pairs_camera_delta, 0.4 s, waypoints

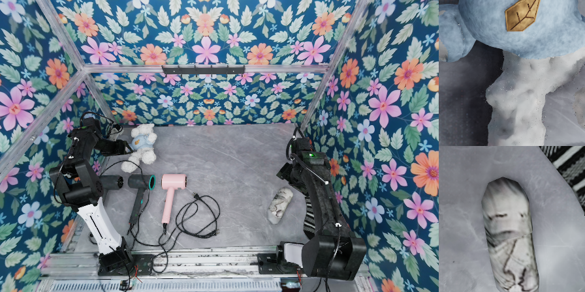R 299 153 771, 18 46 87, 72 54 -43, 89. L -468 29 951, 28 26 92, 96 -8 -26, 71. Camera 883, 1 -62 -78

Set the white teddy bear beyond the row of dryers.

R: position x=+0 y=+0 z=+0 rotation rx=+0.0 ry=+0.0 rz=+0.1 grip=+1 | L: position x=+24 y=+44 z=+71 rotation rx=-8.7 ry=+0.0 rz=+2.3 grip=+1
